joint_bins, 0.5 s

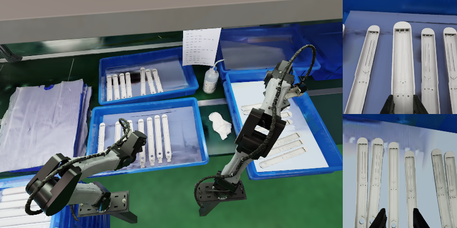R joints -36 101 93 -61 21 43, 288 -540 211, 4 -49 -87, -99 -11 1, 34. L joints -43 76 25 -5 -33 -39, 264 131 66, 71 9 -70, 11 -99 -2, 25. Camera -170 -40 939, 54 -4 -84, -10 -100 -2

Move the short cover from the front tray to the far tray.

128 128 128 128 128 128 95 139 129 142 121 134 139 38
